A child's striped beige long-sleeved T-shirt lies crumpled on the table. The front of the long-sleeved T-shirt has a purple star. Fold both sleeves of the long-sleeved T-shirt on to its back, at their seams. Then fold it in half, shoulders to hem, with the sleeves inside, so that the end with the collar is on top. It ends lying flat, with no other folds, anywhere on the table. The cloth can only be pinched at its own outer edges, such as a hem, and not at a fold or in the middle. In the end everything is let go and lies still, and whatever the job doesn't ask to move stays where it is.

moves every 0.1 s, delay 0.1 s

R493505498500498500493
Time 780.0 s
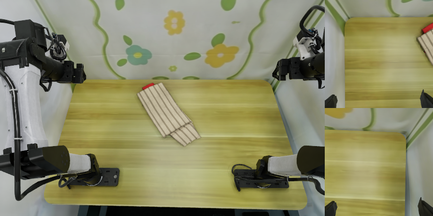C559 R602633362499587549600500501092 L418633362502588547600500497092

R486509496500496500493
R475515492500494500489
R468515489502492500492
R466515487503493500500
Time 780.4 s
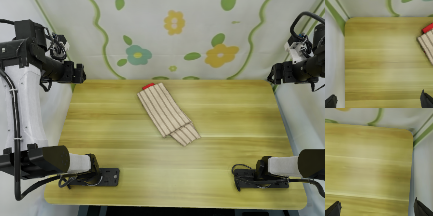C559 R597638361496588547600501507080 L418633362502588547600500497092

R467516487503493500492
R467518488502494499492
R467519488501494499500
R477513491501497500500
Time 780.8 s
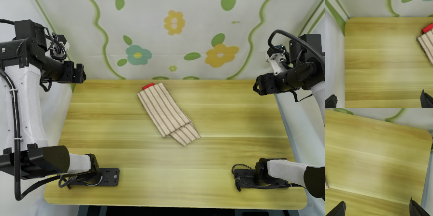C559 R584645358490588547598501519071 L418633362502588547600500497092

R478513491502497500492
R474515491502496500492
R468518489502494500500
R477513492502496500500
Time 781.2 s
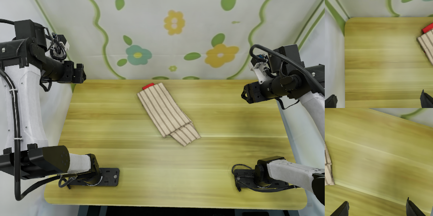C559 R574652355487588545596500528063 L418633362502588547600500497092

R478514492502497500492
R474515491502496500492
R469518489502494501500
R478513492501497501500
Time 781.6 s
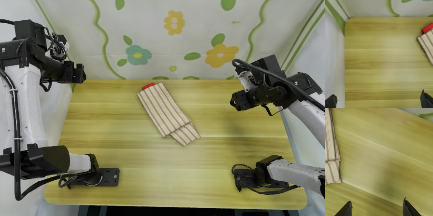C559 R564658352483588544593500536056 L418633362502588547600500497092

R478513492501497501493
R473515492502496501493
R468521490502494500500
R478517492501496499500
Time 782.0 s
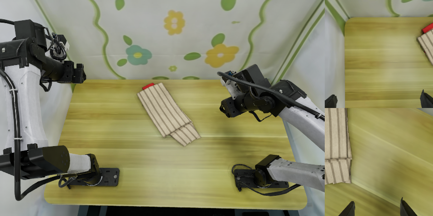C559 R555663349479588543590500544049 L418633362502588547600500497092

R478518493500497499492
R474519493501496500492
R468523491500494500500
R477518492500496499500
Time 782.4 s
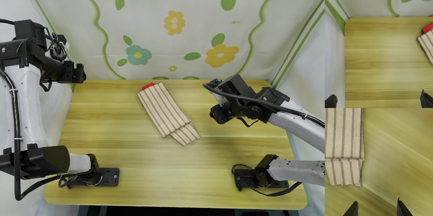C559 R545669346475588541586500551042 L418633362502588547600500497092

R477518493500496499492
R473519492501495499492
R468524490500493499500
R477520492500495499500
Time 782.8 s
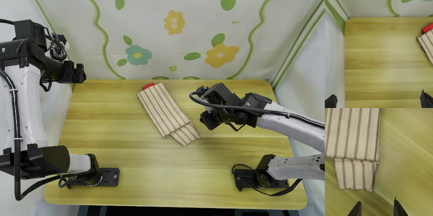C559 R535676343472588538581500558034 L418633362502588547600500497092

R477519492500495499492
R473519491501494500492
R467523489500493499500
R478519491500495498500
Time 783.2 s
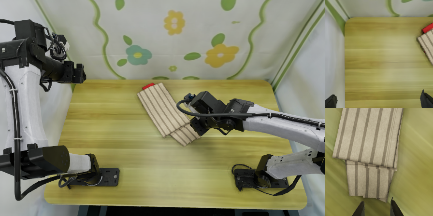C559 R525682341469588536576500565027 L418633362502588547600500497092

R479517492500496499500
R478513494501496501500
R478515493501495500500
R482513494500496500500
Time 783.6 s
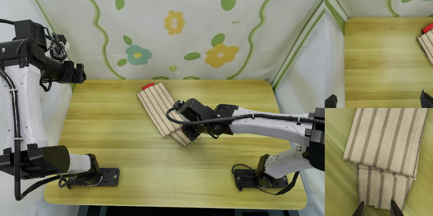C559 R518688338468589533571500570027 L418633362502588547600500497092

R484509495501497500500
R486505496501497501500
R487503497
R487502499501498501500
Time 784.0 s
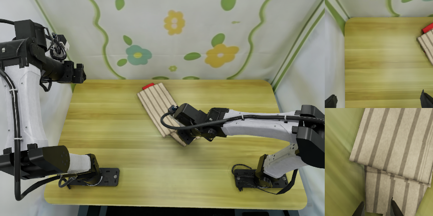C559 R514692336468589531569499573027 L418633362502588547600500497092

R487502498
R486500499501497502500
R484497499502497503500
R484496500502497503500
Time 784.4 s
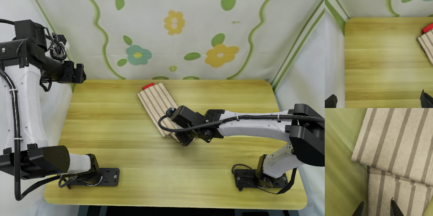C559 R513695335468590530567499574027 L418633362502588547600500497092

R486496499502498503500
R488493501502498503500
R489492501502499503500
R490492502502499503500
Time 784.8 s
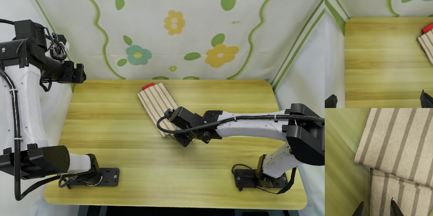C559 R512696335468590530567499575027 L418633362502588547600500497092

R490492502502499503500
R490492502502499503500
R491493502501499502500
R494496501
R498499501
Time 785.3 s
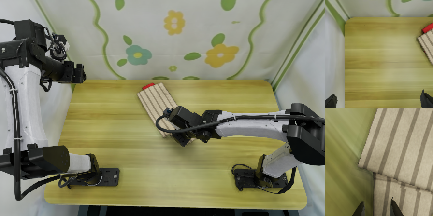C559 R509694335466589530566500575027 L418633362502588547600500497092

R500500499
hold
R500506499
R501511498
R502519497
R506526494
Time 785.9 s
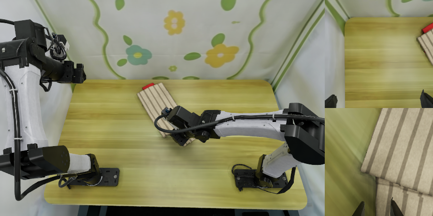C559 R507694336464588531566501575027 L418633362502588547600500497092

R512531493499501496500
R513526493499501496500
R512522495499501497500
R511519497499501497500
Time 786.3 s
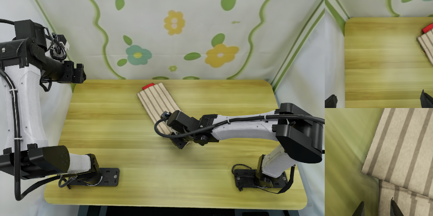C559 R507700335463587531565500576027 L418633362502588547600500497092

R511520497499502497500
R512520496499502496500
R512519496499502496500
R511518496498502497500
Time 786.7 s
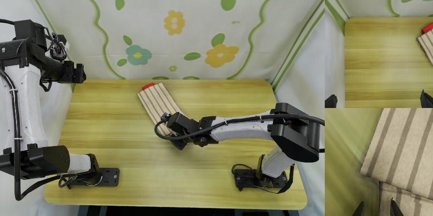C559 R507703335463587532565500576027 L418633362502588547600500497092

R511518497498502497500
R511515497498502497500
R512513497498502497500
R511511497498502498500
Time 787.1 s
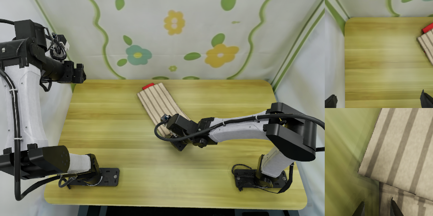C559 R507705335463588532565500576027 L418633362502588547600500497092

R511510497498502498500
R511510497498502497500
R511510497498502497500
R509508498499502498491
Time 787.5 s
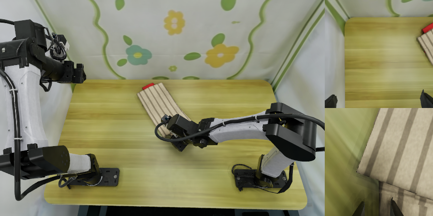C559 R507706334464588531565500576027 L418633362502588547600500497092

R508507498499501498491
R508506497499501498495
R507506497
R507506496
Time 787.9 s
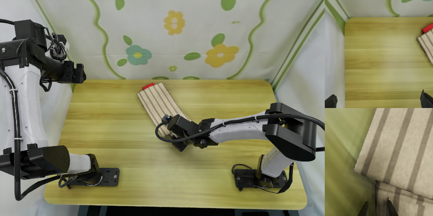C559 R508706335464587533566499575018 L418633362502588547600500497092

R507506496498500498500
R506506496498500498483
R506506496498499498483
R506506495497499498489
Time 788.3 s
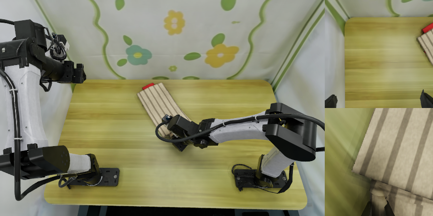C559 R508706335464587533566499575012 L418633362502588547600500497092

R506506496498499498489
R506506496498499498489
R506506495497499498490
R506506495497499498490
R506506496498499498490
R506506496498499498490
R506506496498499498490
R506506495497499498490
R507506495497499498490
R506506495497499498490
R509505496498498498490 L504504501500501500490
R511505497498496498490 L508508502500501499490
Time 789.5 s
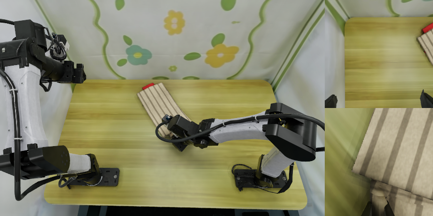C559 R508706335464587533566499575012 L418634362502589546600499497090

R517504499498493498490 L518516506500502499483
R521503502498489497490 L526520508502503499488
R524502503497487498490 L530524508502502498480
R524502502497485498490 L529525507501501498485
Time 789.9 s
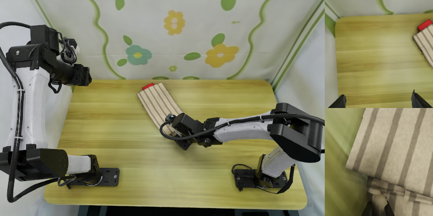C559 R512706337464587532564498577012 L424640364505589546600498492068

R521501500497485499490 L525522506501500498493
R521501499498484499490 L525523507501500498485
R522501499498484499490 L527524508501501498485
R524501500498484499490 L529526508501501498493
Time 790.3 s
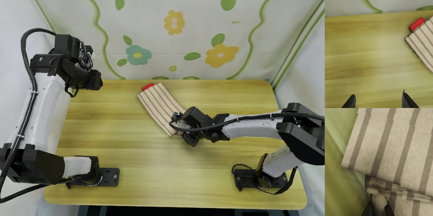C559 R519706339461588528556498583012 L434649367509589545599496489046

R517501498498487499490 L519517505
R517501498498487500490 L519517505500500498490
R520500499498487500490 L523520508501501498490
R525500501498486499490 L529527509500502498495
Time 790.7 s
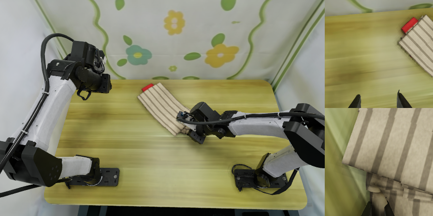C559 R525706341459588524547499588012 L442656369512588546599494486036

R526500501499485499490 L530532509499502498500
R525500501499484500490 L530533509499501498500
R523500500499485501490 L527529508499501499500
R524500500499485501490 L527529508499501499493
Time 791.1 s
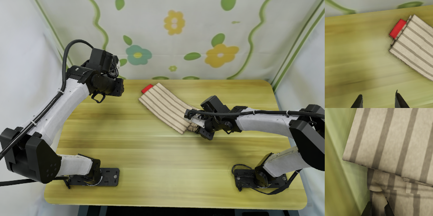C559 R533706344458589519539499592012 L452666372516587546598492481034

R525500500499484501490 L528529509499501499493
R522500500500486501490 L524527507499501499500
R522500501500485501490 L524528507499501499500
R524500501500485500490 L526528508499502498500
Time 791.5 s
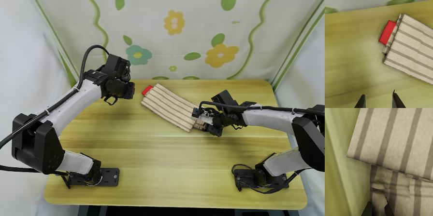C559 R541706346455588514530500595012 L461674374519587545597490479028

R523500502501487500490 L525527506
R520499504502488500490 L522525504498502499495
R517499504501489500490 L519521504499501499495
R515500505501490499490 L517518505
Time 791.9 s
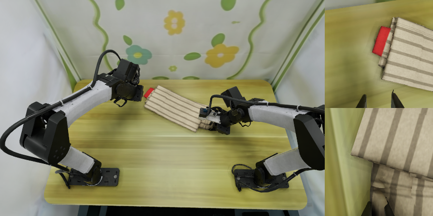C559 R548706347454588509521501598012 L469682377522587544596488476024

R511500506501491500490 L514516503500501500500
R510500505501493500490 L511513503
R508500503501494499490 L508511502
R507500502500495499490 L507510502500501500500
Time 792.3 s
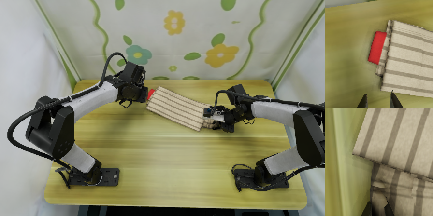C559 R551706348453588507514500599012 L474686378523587544596487475023

R507500503500496499490 L507510502
R508500504500496499490 L508510502
R508500504500497499490 L509510501
R507500504500497499490 L508509501
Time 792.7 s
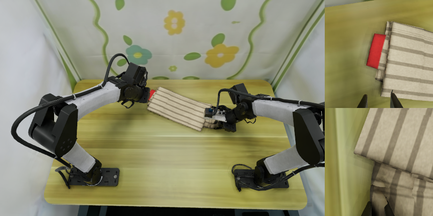C559 R553706348453588505511500599012 L475688378524587544596487474023

R506500503 L505507501
R504500502 L503505501
R504500502 L502504501
R503500502 L502504501
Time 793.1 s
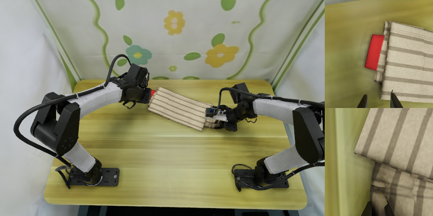C559 R554706349453588505510500600012 L476689378524587543596487474023

R503500502 L502504501
R503500501 L501504500
R502500501 L500502500
hold
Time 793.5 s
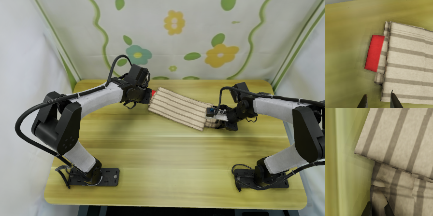C559 R554706349453588504509500600012 L477690379524587544596487474023

hold
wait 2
L501503504500503501500
L501506507501505502500
L501512516502509505500
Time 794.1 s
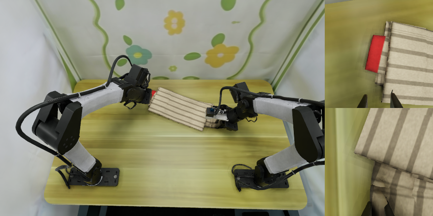C559 R554706349453588504509500600012 L477691379523587543596488473023

L500515523503513506500
L500509520503512505500
L501503523504512504500
L504498525506511502500
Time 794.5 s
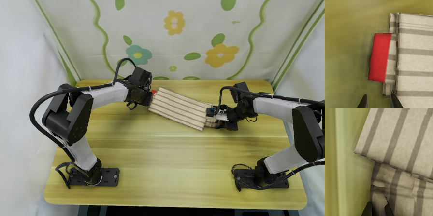C559 R554706349453588504509500600012 L476699382520589540593495465023

L504500526505511502500
L503498519504509501500
L504497517504507500500
L504496515504505499500
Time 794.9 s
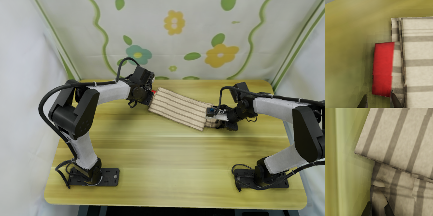C559 R554706349453588504509500600012 L477703386520589541590500457023

L503498514503504499500
L502498513502503498500
L502499512502503499500
L502500510502503498500
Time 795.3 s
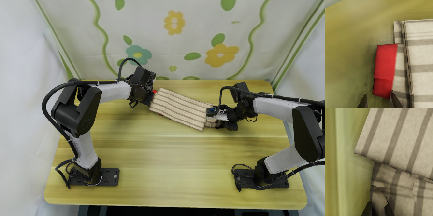C559 R554706349453588504509500600012 L477705387520589542589501454023

L502502509501502498500
L501502506
L500502504
L499502503
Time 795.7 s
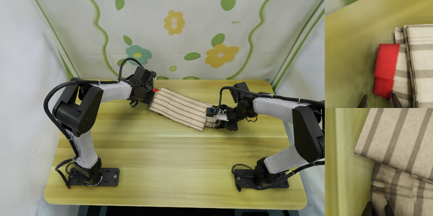C559 R554706349453588504509500600012 L478705389521587544589501454023

L499502503
L499502503
L500501502
hold
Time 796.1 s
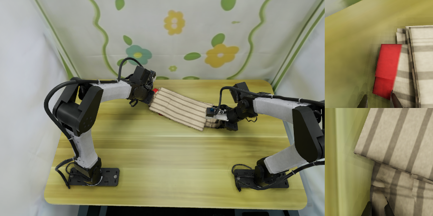C559 R554706349453588504509500600012 L478705390522587543589500454023

L500501500499501500494
L499501499499501501494
hold
hold
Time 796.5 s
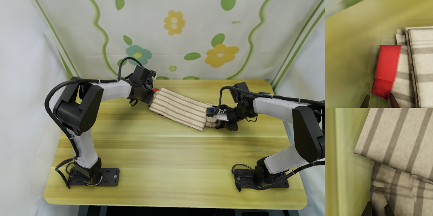C559 R554706349453588504509500600012 L478705390523587543588500452019

hold
hold
L499500500500500500482
L500500500500500500482
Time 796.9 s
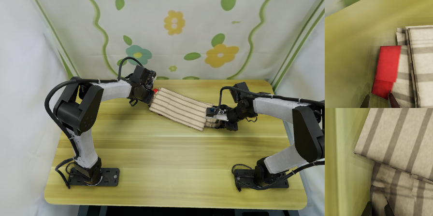C559 R554706349453588504509500600012 L478705390523588542588500452015

L500500500500500500489
L500499500500499500489
L500499500501499500489
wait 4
R500498500 L498495497
R500496501 L496491494500498499490
